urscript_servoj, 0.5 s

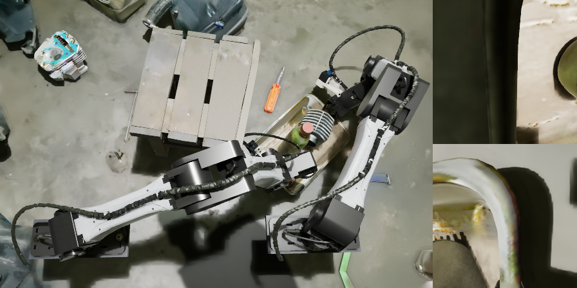R joints -30 179 131 -63 -22 -66, 387 -411 28, -10 48 -87, 51 -73 -46, 8. L joints -72 162 106 -20 -7 -108, 177 -226 57, 19 -19 -96, 57 -78 27, 7. Camera -13 -9 1036, 28 -4 -96, -2 -100 4
servoj([-0.5203, 3.1208, 2.2861, -1.0962, -0.3763, -1.1564]) # right
rq_move(233) # right
servoj([-1.2628, 2.8309, 1.8541, -0.3491, -0.1200, -1.8833]) # left
rq_move(237) # left

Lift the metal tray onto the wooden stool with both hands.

servoj([-0.5223, 3.0852, 2.2753, -1.1219, -0.3762, -1.1634]) # right
rq_move(252) # right
servoj([-1.2625, 2.7965, 1.8511, -0.3744, -0.1249, -1.8918]) # left
rq_move(255) # left
